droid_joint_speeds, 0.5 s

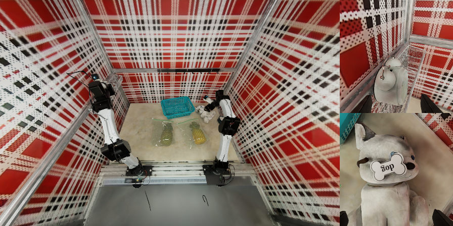R joints -9 132 133 -65 -14 -48, 545 -345 158, 45 18 -87, 63 -76 17, 95. L joints 26 93 112 -26 1 -1, 441 515 486, 90 41 -12, 42 -91 2, 60. Camera -136 66 883, 64 -1 -77, -1 -100 0

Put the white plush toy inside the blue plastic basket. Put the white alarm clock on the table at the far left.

[0.00, 0.16, 0.31, -0.20, 0.00, -0.03, 0.00, 0.02, 0.06, 0.09, -0.04, -0.02, 0.00, 0.38]
